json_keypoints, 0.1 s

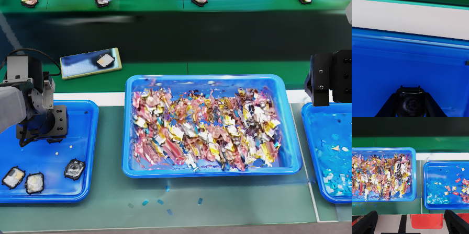R 277 -262 318, 48 -1 -88, 1 -100 2, 92. L 348 262 20, 26 3 -96, 12 -99 0, 37. Camera 0 1 715, 48 -3 -88, -1 -100 3
{"right": {"points": [219.4, -260.5, 422.9, 276.3, -205.6, 316.7, 277.7, -317.6, 318.7]}, "left": {"points": [316.3, 257.6, 135.3, 351.3, 233.3, 19.6, 344.6, 290.1, 19.7]}}

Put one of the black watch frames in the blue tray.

{"left": {"points": [326.8, 248.6, 144.1, 364.7, 241.8, 30.0, 362.7, 261.7, 29.9]}}
